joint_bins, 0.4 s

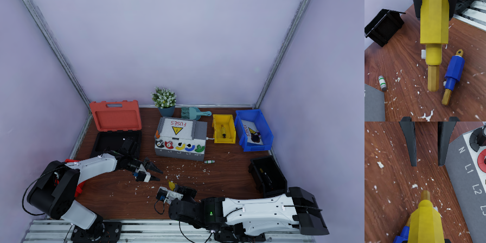R joints 87 63 38 -24 41 -4, 126 -35 147, 69 45 -58, 73 -42 54, 26. L joints -24 91 44 -20 68 101, 199 46 117, -24 -91 -35, -74 40 -54, 31. Camera -117 -69 877, 64 1 -77, 0 -100 -1

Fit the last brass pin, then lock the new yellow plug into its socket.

96 164 173 101 125 142 41 128 128 128 128 127 127 89
